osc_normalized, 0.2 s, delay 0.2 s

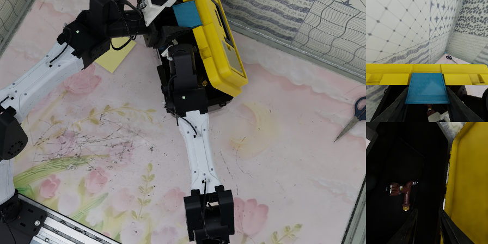R 554 0 146, 73 10 -68, 65 -42 63, 40. L 574 63 293, 63 -73 -28, -75 -66 2, 64. Camera 132 -153 1199, 23 11 -97, 42 -91 0

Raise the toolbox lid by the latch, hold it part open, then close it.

[-0.207, -0.044, 0.068, -0.231, 0.126, 0.130, 0.08, 0.000, 0.000, 0.000, 0.000, 0.000, 0.000, 0.46]
